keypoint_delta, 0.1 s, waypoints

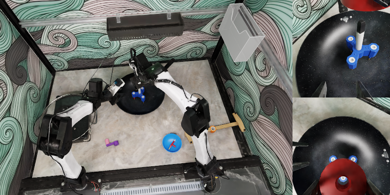R -58 757 559, -31 84 45, 82 0 57, 60. L -161 836 543, 63 53 56, 59 13 -80, 40. Camera 968, -2 86 52, 100 3 0

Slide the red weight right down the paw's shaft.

R497519507537504518469504471 L500500500503501495498500502
